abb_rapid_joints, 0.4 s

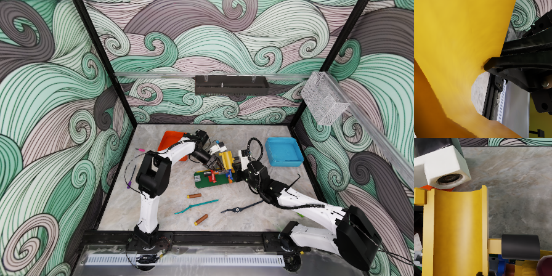R joints 41 69 34 7 9 20, 300 -80 172, 78 45 -44, 39 -89 -23, 4. L joints -28 118 92 -59 65 15, 280 -21 158, -39 -81 -43, -49 -21 85, 35. Camera -135 54 887, 65 0 -76, 1 -100 1
T_ROB_R: MoveAbsJ [41.0,69.1,34.5,7.3,9.0,20.2], vmax, fine, tool0;
T_ROB_R: g_MoveTo 4.3;
T_ROB_L: MoveAbsJ [-27.7,117.9,91.9,-59.4,64.6,14.6], vmax, fine, tool0;
T_ROB_L: g_MoveTo 35.4;

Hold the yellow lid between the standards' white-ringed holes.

T_ROB_R: MoveAbsJ [40.8,69.0,34.4,8.0,8.8,20.4], vmax, fine, tool0;
T_ROB_R: g_MoveTo 0.0;
T_ROB_L: MoveAbsJ [-27.8,116.4,91.7,-56.9,66.0,12.8], vmax, fine, tool0;
T_ROB_L: g_MoveTo 34.5;
